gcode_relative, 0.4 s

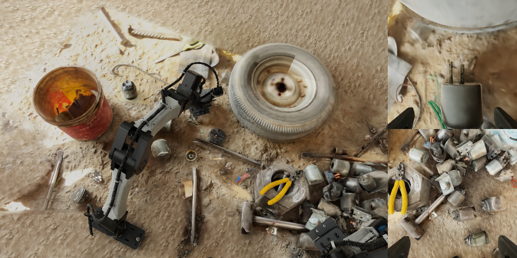R 217 -386 327, 41 -23 -88, -48 -87 0, 94. L 576 138 83, 59 -19 -78, -69 -63 -36, 84. Camera 50 -70 1072, 36 17 -92, 43 -90 0

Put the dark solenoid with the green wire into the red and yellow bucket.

T2 G91 G1 X13.5 Y-4.5 Z-22.3 A0.1 B0.5 C0.1 S84.9
